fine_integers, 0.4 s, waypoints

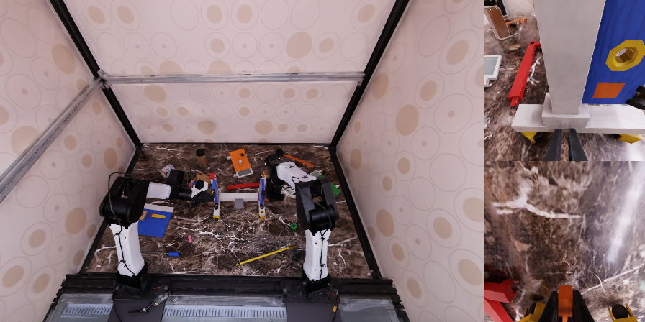R 364 -190 34, 0 7 -100, -100 -3 0, 12. L 356 88 46, 4 -94 -35, -100 -4 0, 9. Camera -121 -72 885, 64 2 -77, 2 -100 -1
36369,-18989,3393,-22194,21435,776,1204,35587,8796,4585,15026,-14428,10441,895

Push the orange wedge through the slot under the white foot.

36372,-18114,3444,-22187,21453,811,0,35585,8797,4581,15026,-14427,10440,789
